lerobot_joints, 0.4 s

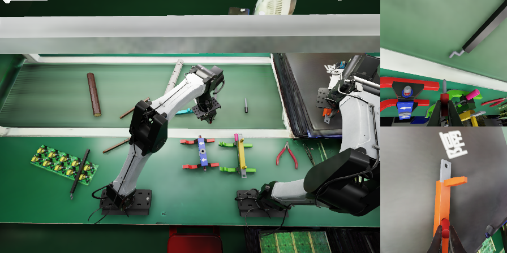R joints -28 91 79 -45 17 -19, 336 -504 211, 32 -50 -80, -32 -85 41, 10. L joints -39 139 127 -81 20 -65, 318 -66 83, -26 -24 -94, 45 -89 10, 10. Camera 3 5 773, 38 2 -92, 1 -100 -2
{"right_j1.pos": -27.7, "right_j2.pos": 91.0, "right_j3.pos": 79.5, "right_j4.pos": -45.5, "right_j5.pos": 17.2, "right_j6.pos": -18.8, "right_grip.pos": 11, "left_j1.pos": -39.5, "left_j2.pos": 138.6, "left_j3.pos": 126.7, "left_j4.pos": -80.9, "left_j5.pos": 20.3, "left_j6.pos": -65.1, "left_grip.pos": 11}

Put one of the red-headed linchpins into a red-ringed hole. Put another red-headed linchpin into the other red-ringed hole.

{"right_j1.pos": -27.9, "right_j2.pos": 90.2, "right_j3.pos": 78.3, "right_j4.pos": -46.0, "right_j5.pos": 18.4, "right_j6.pos": -19.1, "right_grip.pos": 0, "left_j1.pos": -35.9, "left_j2.pos": 133.3, "left_j3.pos": 116.9, "left_j4.pos": -86.5, "left_j5.pos": 31.8, "left_j6.pos": -67.6, "left_grip.pos": 0}
